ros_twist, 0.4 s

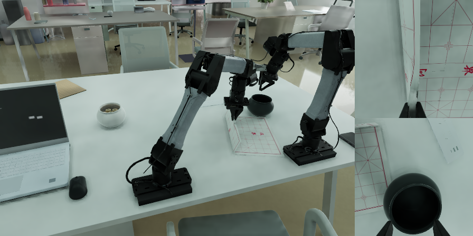R 331 -280 163, 28 17 -94, 86 -48 17, 47. L 214 -77 83, 0 -1 -100, -37 -93 1, 8. Camera -555 434 631, 81 -26 -53, -30 -95 1

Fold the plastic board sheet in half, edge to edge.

right_twist: {linear: {x: 0.000, y: 0.000, z: 0.000}, angular: {x: 0.00, y: 0.00, z: 0.00}}
right_gripper: {position: 0.047}
left_twist: {linear: {x: 0.011, y: 0.019, z: 0.015}, angular: {x: 0.00, y: 0.00, z: 0.00}}
left_gripper: {position: 0.000}
